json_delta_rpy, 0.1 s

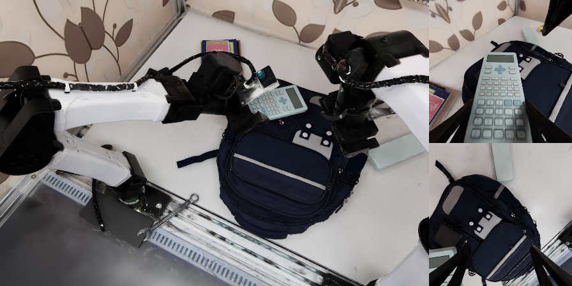R 283 -114 188, 18 -20 -96, -80 -61 -2, 93. L 292 85 162, 62 -54 -58, -71 -69 -12, 78. Camera -122 2 706, 44 22 -87, 43 -90 0

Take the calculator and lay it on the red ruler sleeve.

{"right": {"position": {"x": -1.2, "y": -2.7, "z": -0.2}, "rotation": {"roll": -0.8, "pitch": 0.1, "yaw": 0.8}, "grip": 1.00}, "left": {"position": {"x": 10.4, "y": 9.8, "z": -2.5}, "rotation": {"roll": -0.3, "pitch": -0.2, "yaw": 3.8}, "grip": 0.68}}
